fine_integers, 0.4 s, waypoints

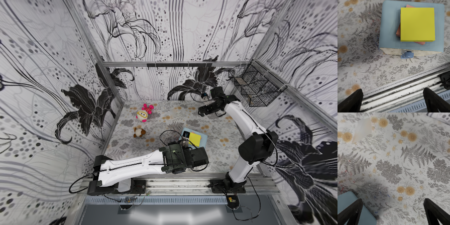R 439 -207 216, 44 19 -88, 39 -92 0, 91. L 123 -6 249, 46 -16 -87, -34 -94 -1, 91. Camera -55 59 799, 64 0 -77, -1 -100 0
43869,-20725,21576,-28910,-5860,-7348,9083,12296,-615,24876,29196,-5085,7681,9064

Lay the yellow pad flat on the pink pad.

43892,-20720,21598,-28904,-5853,-7370,9138,12089,-11,25212,29194,-5117,7672,9160
